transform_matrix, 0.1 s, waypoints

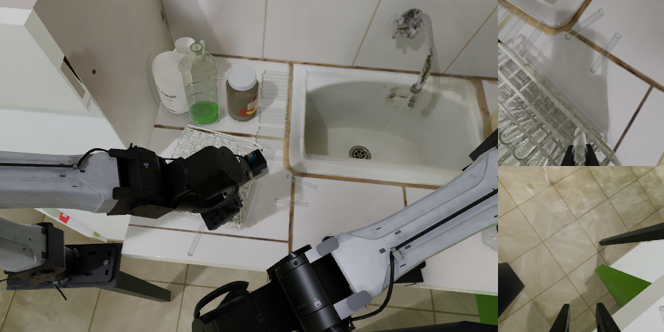R -141 -21 122, -24 37 -89, 67 73 12, 23. L 102 -35 85, 23 -49 -84, -90 -44 1, 10. Camera -113 -43 685, 43 -3 -90, -4 -100 1
right matrix: -0.700 0.672 -0.244 -0.141 0.571 0.731 0.374 -0.021 0.429 0.122 -0.895 0.122; gripper: 0.023
left matrix: 0.371 -0.899 0.232 0.102 -0.754 -0.438 -0.489 -0.035 0.541 0.006 -0.841 0.085; gripper: 0.010

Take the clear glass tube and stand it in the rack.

right matrix: -0.696 0.676 -0.244 -0.141 0.572 0.726 0.381 -0.021 0.434 0.125 -0.892 0.123
left matrix: 0.372 -0.899 0.233 0.102 -0.752 -0.439 -0.492 -0.036 0.544 0.007 -0.839 0.087; gripper: 0.000
